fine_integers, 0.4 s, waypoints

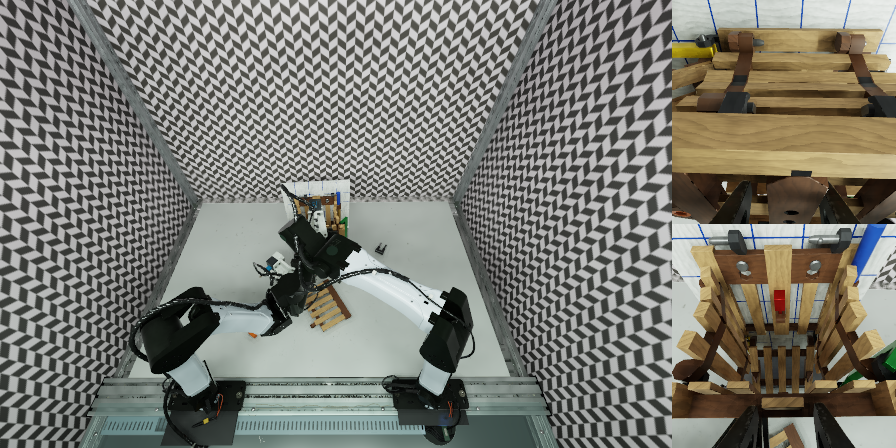R 352 -6 278, 82 3 -57, 6 -100 2, 33. L 356 24 202, 98 -19 -1, 1 1 100, 39. Camera -113 -59 887, 63 1 -77, 0 -100 -1
35168,-576,27760,-27766,-950,-14582,3291,35575,2376,20160,12925,10768,10549,3919

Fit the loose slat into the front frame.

34355,-1125,29272,-27923,-819,-14697,3154,34514,2498,20817,12671,10573,10508,3806
